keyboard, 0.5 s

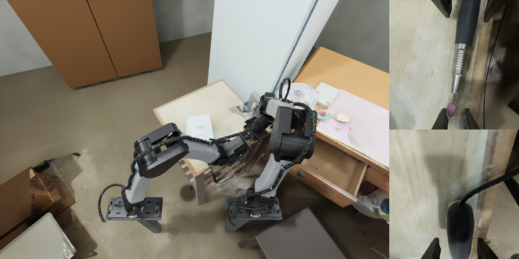R 256 813 484, -21 98 5, 51 16 -85, 39. L 166 818 418, 30 78 55, 67 24 -70, 19. Camera 835, 1 84 54, 100 -1 0

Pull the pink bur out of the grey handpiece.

-
